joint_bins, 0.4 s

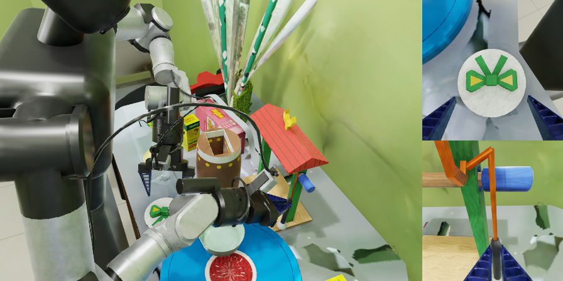R joints -7 -23 32 -110 26 35 -41, 470 -107 136, 92 21 -32, 22 -97 -1, 13. L joints -54 60 -84 -129 61 42 114, 156 27 81, -17 -55 -82, -96 29 1, 96. Camera 169 -611 851, 14 73 -67, 98 -19 0

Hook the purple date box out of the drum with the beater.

125 119 129 124 117 133 129 0 128 128 128 128 128 128 128 238
